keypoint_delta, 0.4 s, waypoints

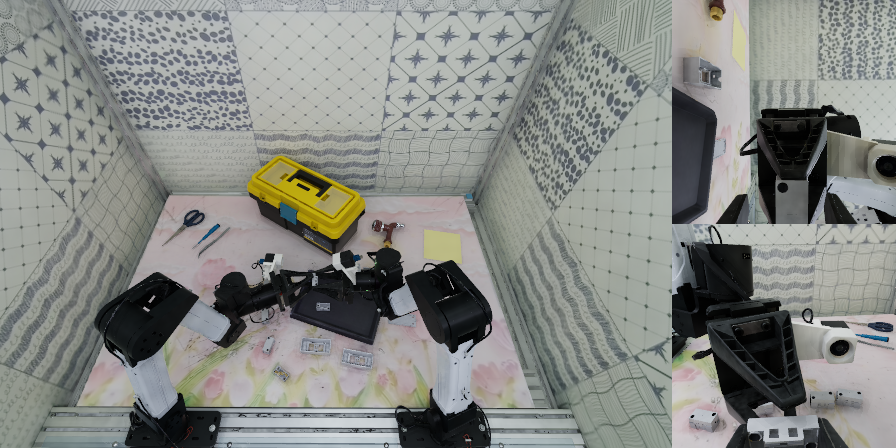R -45 740 415, -100 1 -1, -1 2 100, 36. L -72 744 416, 93 1 38, 1 -100 1, 44. Camera 886, 0 77 63, 100 0 0

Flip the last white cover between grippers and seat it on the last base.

R500500500500500507500500493 L503500497500495500500504500
